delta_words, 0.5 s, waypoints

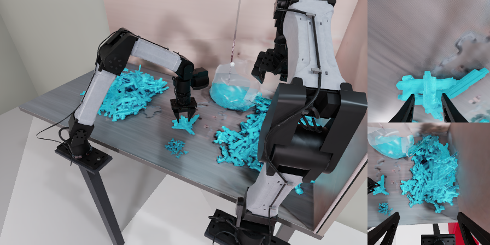R 261 285 535, 26 87 43, 85 1 -52, 95. L -1 576 760, 0 100 -1, 98 0 19, 43. Camera 602, 0 62 79, 100 0 0

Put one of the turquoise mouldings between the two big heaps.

L right 1 away 1 tipaway 0 close 34
